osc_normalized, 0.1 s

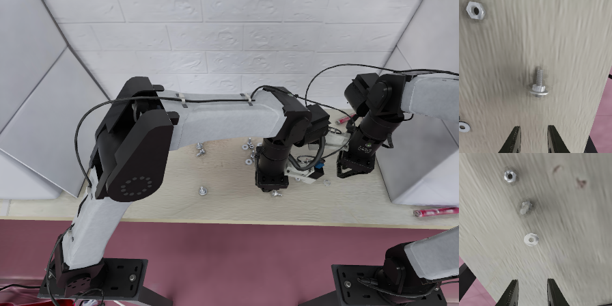R 244 -254 67, -2 7 -100, 92 -39 -5, 28. L 210 -66 47, 0 2 -100, -100 1 0, 26. Camera -85 12 569, 60 3 -80, 3 -100 -1

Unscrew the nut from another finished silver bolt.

[0.000, -0.030, 0.007, 0.003, 0.046, -0.109, 0.40, -0.028, 0.004, -0.026, 0.013, 0.004, -0.011, 0.43]
